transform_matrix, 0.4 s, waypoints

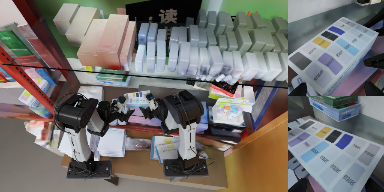R 348 -50 25, 71 59 -39, 64 -77 1, 80. L 332 53 27, 64 -66 -39, -72 -70 0, 81. Camera -133 -47 877, 53 1 -85, -2 -100 -2
right matrix: 0.291 0.641 0.711 0.348 0.253 -0.768 0.589 -0.050 0.923 0.009 -0.385 0.025; gripper: 0.080
left matrix: 0.273 -0.717 0.642 0.332 -0.284 -0.698 -0.658 0.053 0.919 -0.003 -0.394 0.027; gripper: 0.081

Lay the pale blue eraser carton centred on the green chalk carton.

right matrix: 0.234 0.731 0.641 0.335 0.242 -0.683 0.689 -0.023 0.941 -0.006 -0.337 0.054; gripper: 0.079
left matrix: 0.203 -0.801 0.563 0.325 -0.272 -0.598 -0.753 0.026 0.941 -0.001 -0.339 0.055; gripper: 0.080
